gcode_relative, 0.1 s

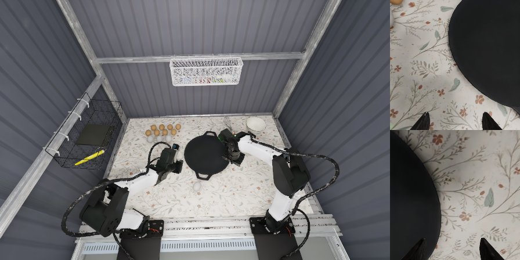R 313 -165 78, 15 -13 -98, -57 -82 2, 55. L 315 149 78, 62 -27 -73, -34 -94 6, 55. Camera -132 45 890, 64 0 -77, -2 -100 -2

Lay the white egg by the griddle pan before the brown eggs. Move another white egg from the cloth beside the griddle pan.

T1 G91 G1 X7.6 Y-12.2 Z-0.6 A-0.1 B-0.1 C-0.1 S55.3
T2 G91 G1 X-10.3 Y-5.8 Z0.1 A-0.4 B-0.3 C-1.1 S55.0
